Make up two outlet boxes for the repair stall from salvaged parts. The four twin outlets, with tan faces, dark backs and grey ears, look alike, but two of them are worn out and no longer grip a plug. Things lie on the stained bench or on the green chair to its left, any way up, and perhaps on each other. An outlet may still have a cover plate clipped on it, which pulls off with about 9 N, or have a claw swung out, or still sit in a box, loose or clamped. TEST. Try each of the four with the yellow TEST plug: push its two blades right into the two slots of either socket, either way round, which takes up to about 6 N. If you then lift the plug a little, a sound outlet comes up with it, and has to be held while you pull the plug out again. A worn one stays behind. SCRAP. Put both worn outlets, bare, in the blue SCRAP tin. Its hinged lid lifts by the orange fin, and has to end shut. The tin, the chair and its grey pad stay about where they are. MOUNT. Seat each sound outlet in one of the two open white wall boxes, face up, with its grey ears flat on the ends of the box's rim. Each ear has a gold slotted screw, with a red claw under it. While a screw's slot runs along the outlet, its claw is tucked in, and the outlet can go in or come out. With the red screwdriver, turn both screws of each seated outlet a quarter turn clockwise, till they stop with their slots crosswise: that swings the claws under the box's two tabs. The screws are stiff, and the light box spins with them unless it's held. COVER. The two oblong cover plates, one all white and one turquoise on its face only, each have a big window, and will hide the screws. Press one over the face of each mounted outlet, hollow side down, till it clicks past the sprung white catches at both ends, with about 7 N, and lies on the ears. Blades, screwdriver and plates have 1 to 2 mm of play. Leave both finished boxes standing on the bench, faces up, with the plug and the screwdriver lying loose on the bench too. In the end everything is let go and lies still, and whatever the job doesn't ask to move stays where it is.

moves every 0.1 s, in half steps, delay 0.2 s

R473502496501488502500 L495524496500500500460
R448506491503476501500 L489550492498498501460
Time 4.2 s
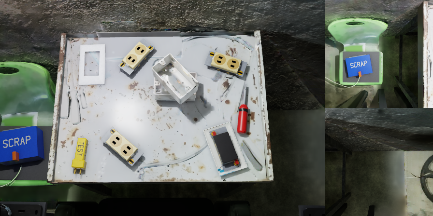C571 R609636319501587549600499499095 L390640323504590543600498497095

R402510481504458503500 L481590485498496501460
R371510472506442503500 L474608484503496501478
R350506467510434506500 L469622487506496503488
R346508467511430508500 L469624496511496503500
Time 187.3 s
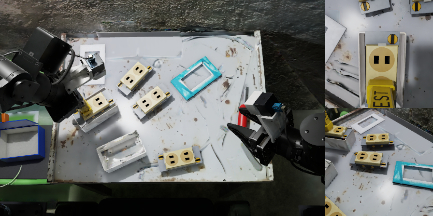C571 R530670301428544553562508578041 L447684316524596516555500417022

R406516528463492515483
R374512536451488523500
R351510539444486531500
R341506537440486536500
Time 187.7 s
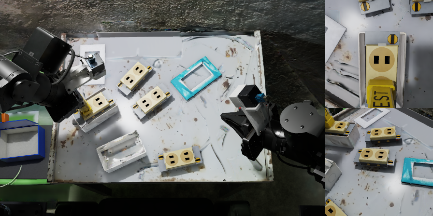C571 R520675305427552544561521577000 L447684316524596516555500417022

R339508533436484538500
R339510533433484537500
R341514528431482536500
R342520521430482534500
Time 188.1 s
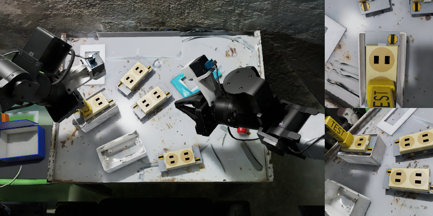C571 R495679313417550524551551569000 L447684316524596516555500417022

R351522516430482530500
R359522514431482527500
R386524505445484520500
R409530493458486515500
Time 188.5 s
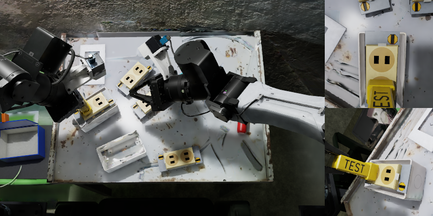C571 R470683321409541504537578550000 L447684316524596516555500417022

R433536479472490508500
R439542473481492503500
R447542476489494501500
R451542480493494499500
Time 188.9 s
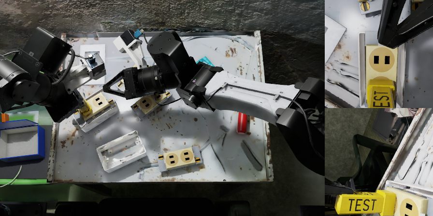C571 R458686322406534495530587538000 L447684316524596516555500417022

R470536486
R484528490
R494524492
R494522492
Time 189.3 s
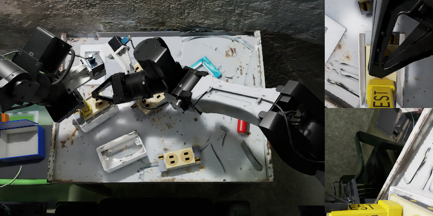C571 R453689321406533493529588537000 L447684316524596516555500417022

R494524492
R494524492
R494522492
R496516493
R497506495
hold
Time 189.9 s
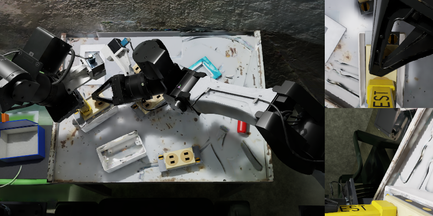C571 R452692320407535492530588536000 L447684316524596516555500417022

R498496501
hold
hold
hold
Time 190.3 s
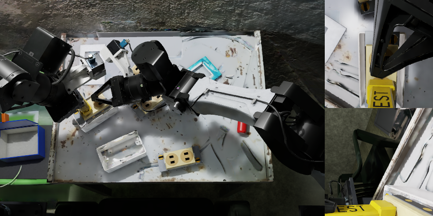C571 R452691320406534492529588537000 L447684316524596516555500417022

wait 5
R502514499
R502524499
R502532499
R502536499
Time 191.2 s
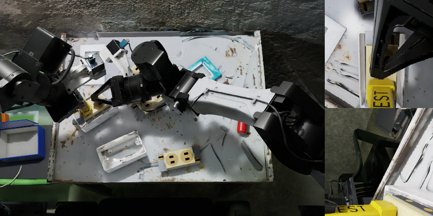C571 R452692320407535492529588536000 L447684316524596516555500417022

R502534499
R502532499
R504522498
R505520497
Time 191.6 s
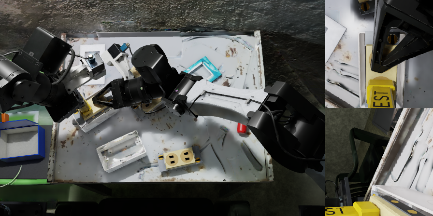C571 R451697320406534492529588537000 L447684316524596516555500417022

R507520496
R507520496
R507520496
R507520496
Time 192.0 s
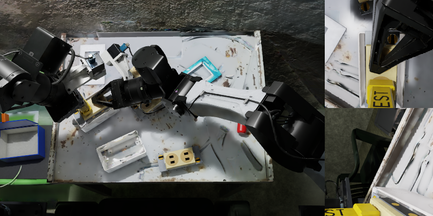C571 R451696320406533492528588537000 L447684316524596516555500417022

R507520496
R507520496497502495500
R507520496497502495500
R505520497496502493500
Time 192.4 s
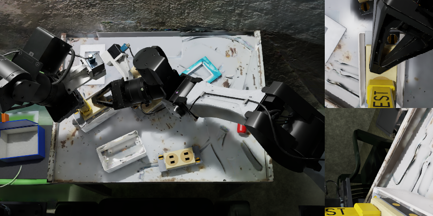C571 R451696320405531492526588539000 L447684316524596516555500417022

R505520497496502493500
R505520497495502491500
R507520496495500491500
R505520497496500493500
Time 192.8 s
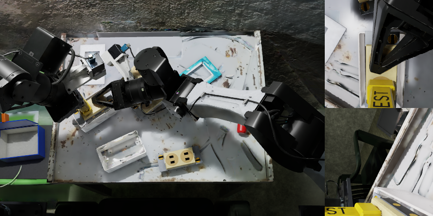C571 R451696320405531492526589539000 L447684316524596516555500417022

R505516497496500493500
R505516497496500493500
R505516497496500493500
R505516497496500493500
R505516497496500493500
R505516497496500493500
R505516497496500493500
R505516497496500493500
R505516497496500493500
R505516497496500493500
R505516497496500493500 L500488500
R505516497496500493500 L500480500
R505516497496500493500 L500468500
R505516497496500493500 L499458498
R505516497496500493500 L499450498
R505516497496500493500 L499442498
R505516497496500493500 L498444496
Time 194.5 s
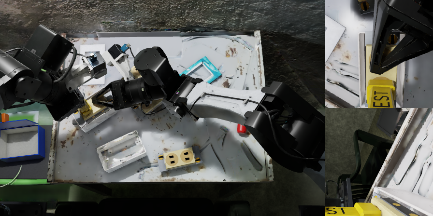C571 R451696320405531492526589539000 L448684317522596514555499417022

R505516497497500495500 L498452496
R504516498497500495500 L497462495
R504516498497500495500 L497466495
R504516498497500495500 L497466495
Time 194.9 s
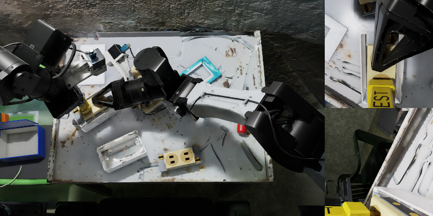C571 R451696320405531492526589539000 L448681317522596514555499417022

R504516498497500495500 L497466495
R504516498497500495500 L497468495
R504516498497500495500 L497476495
R504516498497500495500 L497486495
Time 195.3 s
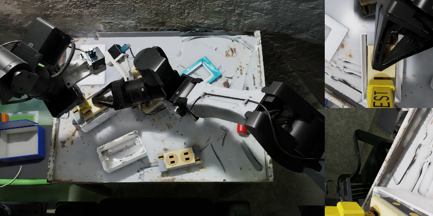C571 R451696320405531492526589539000 L448678317523596515555500417022

R504516498497500495500 L498496496
R505516497497500495500
R504516498
R504516498497500495500
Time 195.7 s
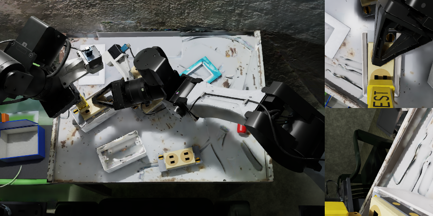C571 R451696320405531492526589539000 L447676316523596515555500417022

R505516497497500495500
R500496500500500500500
R495476503504500507500
R493468504506500508500
R492462506507500510500
R491462505507500510500
R491462505507500510500
R491462505507500510500
R491462505507500510500
R491462505507500510500
R492464506507500510500
R492466506507500510500
R491466505506500508500
R493466504506500508500
R494466505506500508500
R493468504506500508500
R493468504505498509500
R493470504505498509500
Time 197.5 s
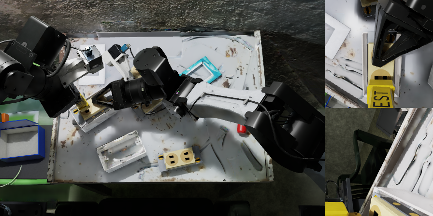C571 R451696320405531492526588539000 L447676316524596516555500417022

R494470505505498509500
R494470505505500509500
R496474505505500509500
R497478504504500507500
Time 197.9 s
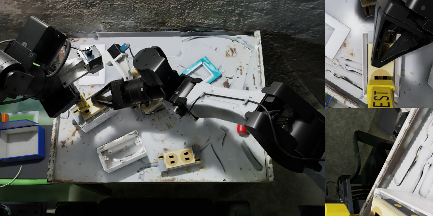C571 R451696320405531493526588539000 L447676316524596516555500417022

R497480504504500507500
R498484501
R501490502
hold
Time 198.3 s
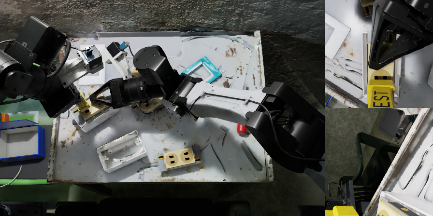C571 R450693321404528494523588541000 L447676316523596516555500417022

R502504499
R502508499
R502508499
R502508499
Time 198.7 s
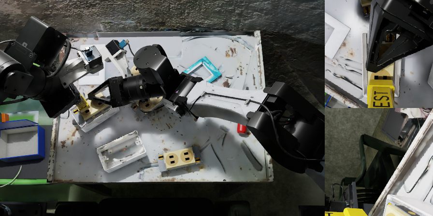C571 R450692321404527494522588541000 L447676316523596516555500417022

R502508499
R502508499
R502508499
R502508499
R513492503
R524476508500500500500
R545462508
R563452513502502499500
R575450527507506496500
R576456535512508492500
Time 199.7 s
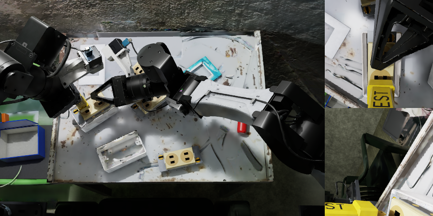C571 R454687321404527494522589540000 L447676316523596516555500417022

R587458547518512486500 L520494487500504500490
R602460558522516482500 L539490475500508500490
R605466559523518479500 L561482462500512500490
R598470560522518477500 L573476458500512500490
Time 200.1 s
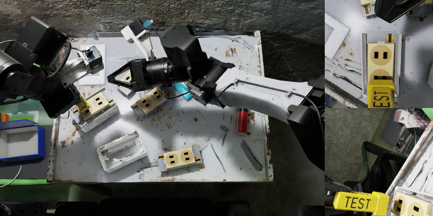C571 R467676328404529501526585545000 L449676315524596515553500415022

R575488545519514479500 L591466451501512502490
R558508529512510480500 L604464444499512503490
R533526512504506482500 L618462432498516505490
R520534503502504486500 L623462428498516505490
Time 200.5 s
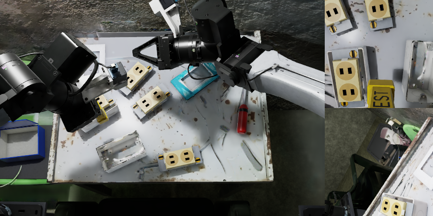C571 R480666338406532513534578552000 L465672305527596513542500409022

R511532499499502489500 L623484428498516505490
R509526500500502491500 L619510430499516507490
R509522500501502493500 L598552445498514510490
R507520501501502493500 L584578461498512510490
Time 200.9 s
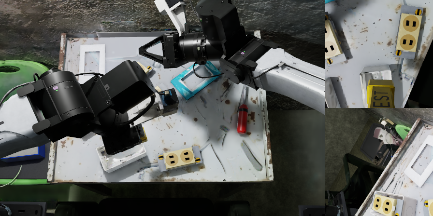C571 R482667338407535514537577552000 L487668292529596508528499404022

R506516499499502494500 L559574483500508504490
R503508501 L548558498503504501490
R503504501 L530538509
L516530514
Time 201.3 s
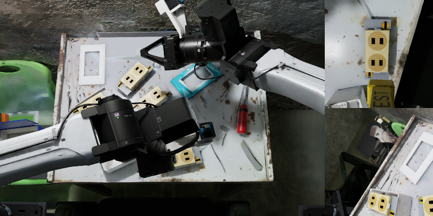C571 R483670338409538514540576552000 L497679285524597504520499402022

L508524512
L505520509
L505516506
L503516505
